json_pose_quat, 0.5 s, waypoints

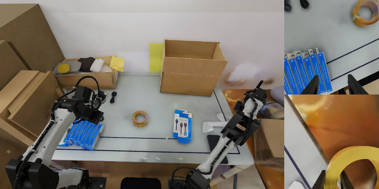R 442 -666 50, 38 -23 -90, -54 -84 -2, 24. L 283 211 196, 37 -18 -91, -43 -90 0, 46. Camera -128 -42 850, 66 3 -75, 3 -100 -1
{"right": {"position": [0.442, -0.666, 0.050], "rotation": [0.056, 0.934, -0.276, 0.220], "gripper": 0.024}, "left": {"position": [0.283, 0.211, 0.196], "rotation": [0.047, 0.954, -0.216, 0.204], "gripper": 0.046}}

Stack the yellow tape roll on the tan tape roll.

{"right": {"position": [0.436, -0.591, 0.123], "rotation": [0.071, 0.926, -0.269, 0.255], "gripper": 0.000}}
